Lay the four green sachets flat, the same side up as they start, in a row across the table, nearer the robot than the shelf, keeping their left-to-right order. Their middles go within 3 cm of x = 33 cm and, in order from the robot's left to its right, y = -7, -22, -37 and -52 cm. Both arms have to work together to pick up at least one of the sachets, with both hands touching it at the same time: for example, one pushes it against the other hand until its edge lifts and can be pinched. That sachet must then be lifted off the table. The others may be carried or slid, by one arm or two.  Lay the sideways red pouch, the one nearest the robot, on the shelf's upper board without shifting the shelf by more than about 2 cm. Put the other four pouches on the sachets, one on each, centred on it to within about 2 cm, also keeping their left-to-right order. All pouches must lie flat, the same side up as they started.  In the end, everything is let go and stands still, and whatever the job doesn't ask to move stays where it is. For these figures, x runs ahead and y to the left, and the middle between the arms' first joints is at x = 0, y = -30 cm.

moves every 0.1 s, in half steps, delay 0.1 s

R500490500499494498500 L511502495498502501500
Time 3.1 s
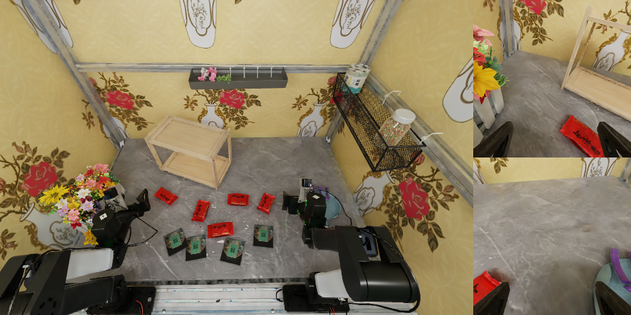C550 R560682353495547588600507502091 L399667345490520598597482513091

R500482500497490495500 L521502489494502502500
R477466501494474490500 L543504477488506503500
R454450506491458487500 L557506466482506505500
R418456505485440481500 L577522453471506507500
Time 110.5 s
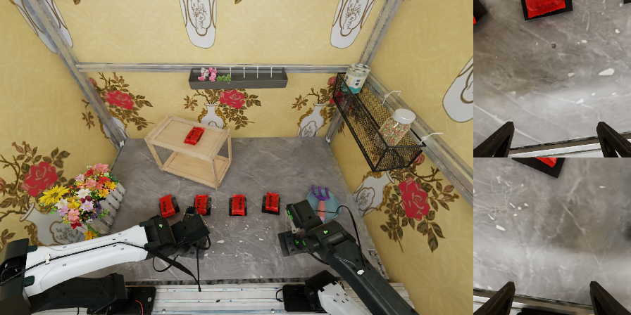C550 R548678302495597526598499520080 L458678300504596527599500484090

done
